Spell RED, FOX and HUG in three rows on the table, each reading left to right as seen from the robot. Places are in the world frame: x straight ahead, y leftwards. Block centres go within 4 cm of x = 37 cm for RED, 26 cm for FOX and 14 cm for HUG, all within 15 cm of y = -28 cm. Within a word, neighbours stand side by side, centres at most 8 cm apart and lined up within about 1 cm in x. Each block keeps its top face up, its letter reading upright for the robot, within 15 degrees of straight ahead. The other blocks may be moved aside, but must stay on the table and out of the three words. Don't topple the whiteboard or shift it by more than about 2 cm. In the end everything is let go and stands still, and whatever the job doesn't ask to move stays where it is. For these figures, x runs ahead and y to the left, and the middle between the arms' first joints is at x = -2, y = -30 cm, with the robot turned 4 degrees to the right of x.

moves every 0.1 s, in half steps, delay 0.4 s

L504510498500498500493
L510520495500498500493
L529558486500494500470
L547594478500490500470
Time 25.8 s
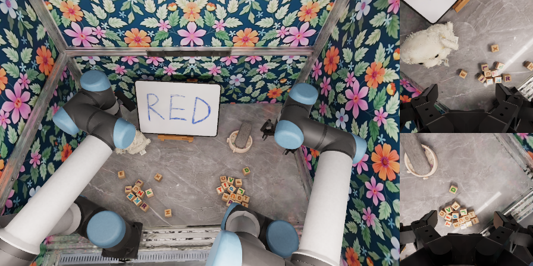C557 R573700364499600498572499431085 L421699375499600500572501431085

L564632469500486500467
L576658462498484498468
L584672458498482498479
L588680455498480498491
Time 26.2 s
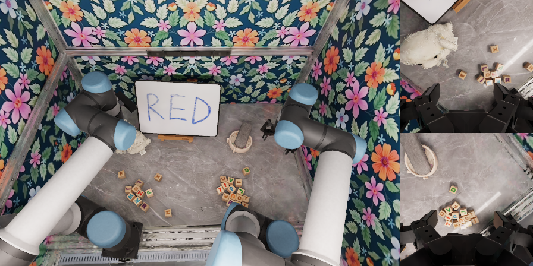C557 R573700364499600498572499431085 L422701375499600501573501432079

L590684453498480498500
L590688451498480500500
L584688454498482500500
L578686456498482500500
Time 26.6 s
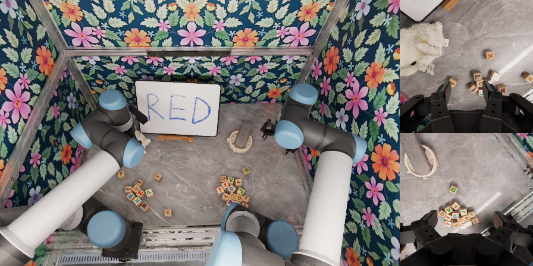C557 R573700364499600498572499431085 L431718371499600501577501437047

L562670463498486500500
L546652468498488500500
L529616476500492500500
L515582483
